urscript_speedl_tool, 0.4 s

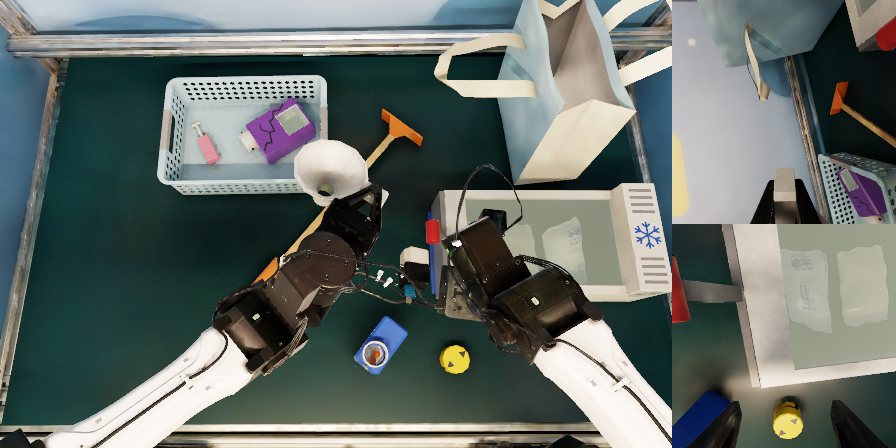R 197 723 115, 5 97 25, 99 -2 -13, 64. L 42 607 222, 48 31 82, -20 95 -24, 12. Camera 853, -1 96 29, 100 1 0

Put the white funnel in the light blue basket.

speedl(in_tool([0.016, -0.079, 0.000, 0.11, 0.02, -0.39]), a=5) # right
rq_move(78) # right
speedl(in_tool([-0.124, -0.007, 0.070, -0.29, -0.04, -0.15]), a=5) # left
rq_move(255) # left
